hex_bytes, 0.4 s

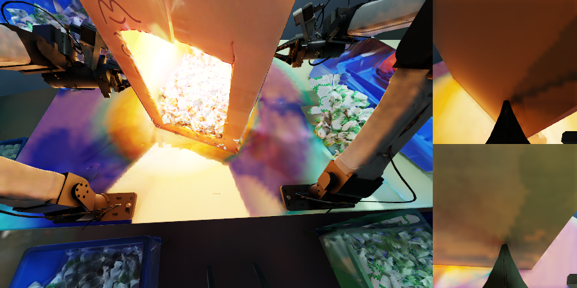R 208 292 506, -94 24 23, 27 14 95, 0. L -213 279 350, 94 21 26, 29 -10 -95, 0. Camera 452, 2 89 45, 100 -2 0

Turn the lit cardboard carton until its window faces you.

84493390489981B7D1FFF7F79428717B77E48BBFFF
